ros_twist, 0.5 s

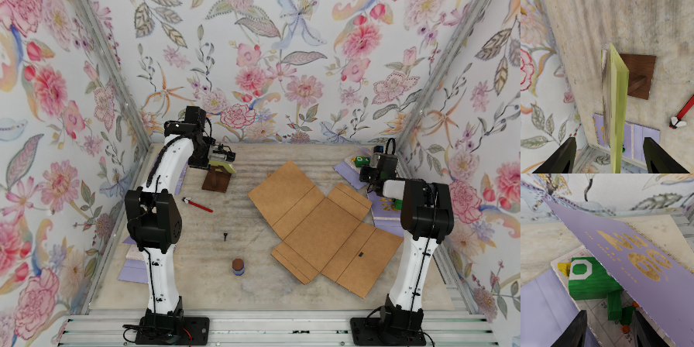R 586 -389 42, 83 -8 -55, -10 -99 -1, 40. L 503 246 191, 47 -8 -88, -87 16 -47, 61. Camera -136 65 878, 64 -1 -77, 0 -100 1

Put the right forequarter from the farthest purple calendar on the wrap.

right_twist: {linear: {x: 0.020, y: -0.009, z: -0.007}, angular: {x: 0.00, y: 0.00, z: 0.00}}
right_gripper: {position: 0.040}
left_twist: {linear: {x: -0.001, y: 0.001, z: 0.000}, angular: {x: 0.00, y: 0.00, z: 0.00}}
left_gripper: {position: 0.060}
